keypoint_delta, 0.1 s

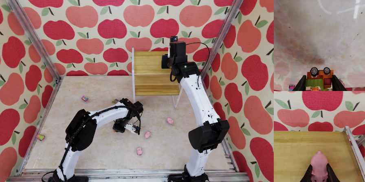R 169 508 632, 0 47 88, 100 0 1, 23. L -115 841 398, -35 93 8, -26 -1 -97, 45. Camera 890, 0 78 63, 100 0 0

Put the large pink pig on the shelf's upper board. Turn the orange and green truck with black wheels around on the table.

R500495500505496502496497502 L499500500496497504493497496
